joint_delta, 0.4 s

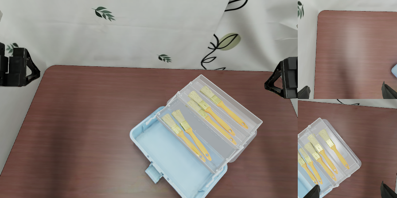R joints -10 79 98 -85 -6 -15, 281 -263 288, 43 4 -90, 10 -99 0, 77. L joints 13 78 98 -84 6 11, 277 281 297, 46 1 -89, 3 -100 0, 92. Camera 74 3 573, 49 2 -87, 4 -100 0

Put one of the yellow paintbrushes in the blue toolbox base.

R558583477474532371475
